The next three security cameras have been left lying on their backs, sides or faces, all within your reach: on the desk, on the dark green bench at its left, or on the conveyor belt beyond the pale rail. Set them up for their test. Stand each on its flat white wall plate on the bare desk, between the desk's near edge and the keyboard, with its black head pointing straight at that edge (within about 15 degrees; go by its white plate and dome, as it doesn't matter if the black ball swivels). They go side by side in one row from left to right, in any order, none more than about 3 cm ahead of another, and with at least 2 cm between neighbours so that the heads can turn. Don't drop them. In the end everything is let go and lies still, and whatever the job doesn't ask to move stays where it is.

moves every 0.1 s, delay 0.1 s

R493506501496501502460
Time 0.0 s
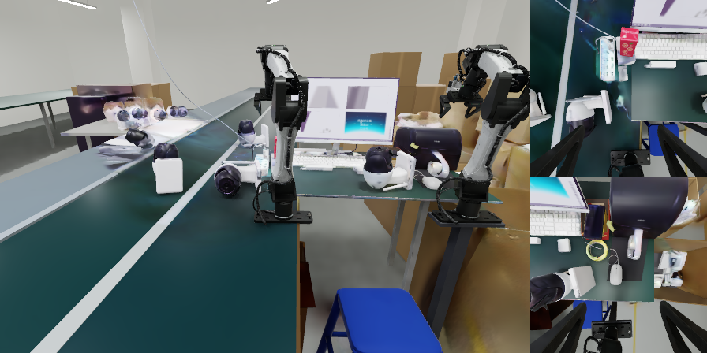C521 R683543530502589546600500495094 L506542536502586551600501493094

R485511502493501503460
R467522507486501504480
R453531510480501504500
R443538512477498501500
R441538514478497497500
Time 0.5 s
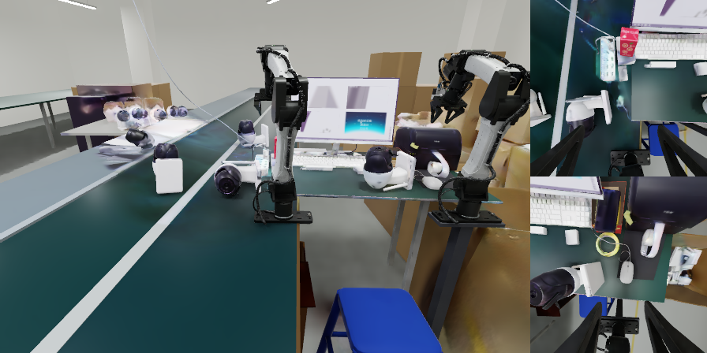C521 R669551534496594533600504502054 L506542536502586551600501493094

R440534514482494494500
R439530514485492492500
R453522509489493493500
R466516505492495494500
R487506499496499495500
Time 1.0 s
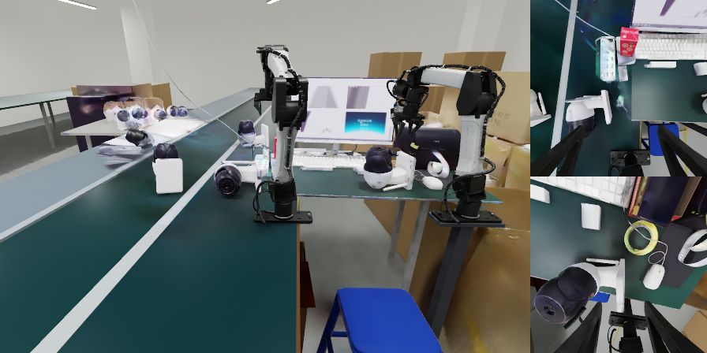C521 R642567541497599511598501519054 L506542536502586551600501493094

R499498497498502496500
R505496496499503496500
R505496495498502497500
R504496495498502497500
R504496495498502497500
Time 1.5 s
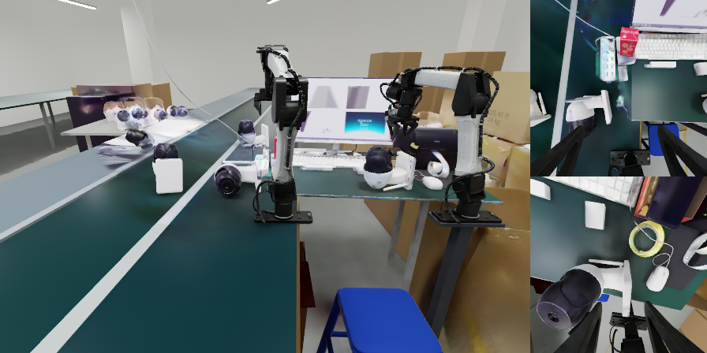C521 R639568542498600510598500520054 L506542536502586551600501493094

R504498495498501497500
R503500495498501497500
R501501497
R500501499
hold
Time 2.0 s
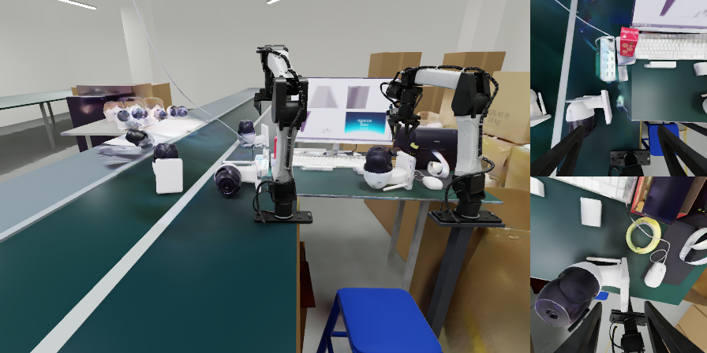C521 R640567541501600508598498518054 L506542536502586551600501493094

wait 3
R501506499498500500500
R503512497496499499500
R506528492489500497500
R509545487483500495500
R510552485480500493500
R508550486480500494500
